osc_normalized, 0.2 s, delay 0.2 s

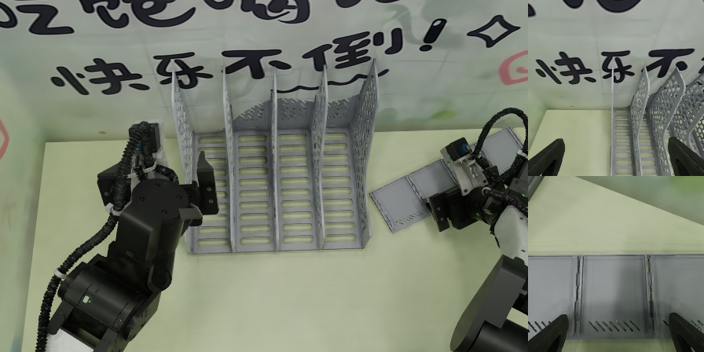R 405 -385 29, 52 23 -82, 39 -92 -1, 93. L 358 92 343, 89 -3 -46, -2 -100 4, 93. Camera 56 -22 1050, 36 -2 -93, -5 -100 0

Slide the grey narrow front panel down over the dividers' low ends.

[-0.003, 0.001, -0.006, 0.000, 0.000, 0.000, -0.99, 0.000, 0.000, 0.000, 0.000, 0.000, 0.000, -1.00]
